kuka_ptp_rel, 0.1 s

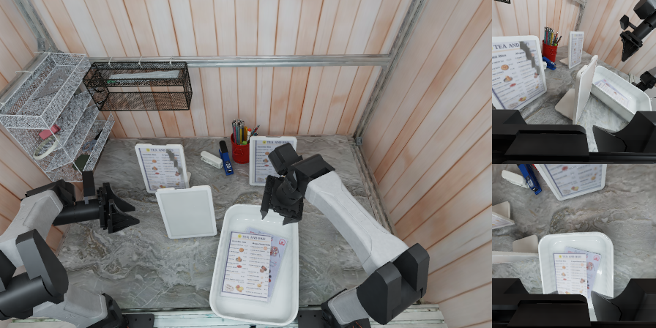R joints 27 84 83 -71 -4 40, 232 -143 198, 23 19 -95, -19 -95 -24, 59. L joints 25 89 63 -68 68 76, 275 278 158, 37 -85 -37, -82 -49 29, 63. Camera -116 -65 877, 63 0 -78, -2 -100 -1

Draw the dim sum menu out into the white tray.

END
